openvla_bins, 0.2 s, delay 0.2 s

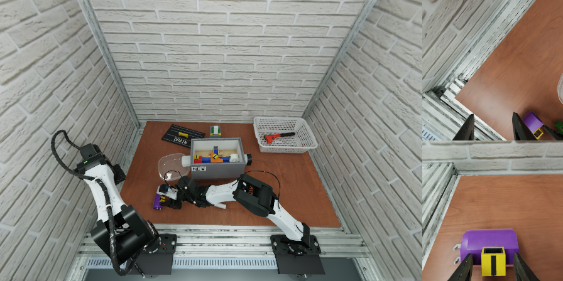R -231 288 828, -91 26 33, 2 -75 66, 46. L -415 177 729, -24 41 88, 76 -48 43, 42. Camera 865, 2 -65 -76

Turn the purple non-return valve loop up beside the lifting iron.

128 128 128 128 128 129 28 128 128 128 128 128 128 113
